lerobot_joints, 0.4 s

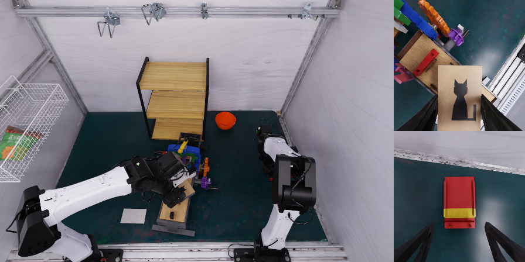R joints -6 105 71 -46 27 72, 354 -420 59, 10 -47 -88, -98 -17 -2, 91. L joints -58 88 74 -54 1 0, 190 5 156, 21 -33 -92, -85 -53 0, 68. Camera -139 -67 873, 66 0 -75, -1 -100 0
{"right_j1.pos": -5.9, "right_j2.pos": 105.3, "right_j3.pos": 71.2, "right_j4.pos": -46.2, "right_j5.pos": 26.8, "right_j6.pos": 71.6, "right_grip.pos": 98, "left_j1.pos": -57.6, "left_j2.pos": 87.8, "left_j3.pos": 74.4, "left_j4.pos": -53.8, "left_j5.pos": 0.7, "left_j6.pos": -0.1, "left_grip.pos": 74}

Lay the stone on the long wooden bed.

{"right_j1.pos": -5.9, "right_j2.pos": 105.3, "right_j3.pos": 71.2, "right_j4.pos": -46.2, "right_j5.pos": 26.8, "right_j6.pos": 71.6, "right_grip.pos": 100, "left_j1.pos": -61.2, "left_j2.pos": 92.1, "left_j3.pos": 82.4, "left_j4.pos": -60.1, "left_j5.pos": -14.3, "left_j6.pos": -36.7, "left_grip.pos": 29}
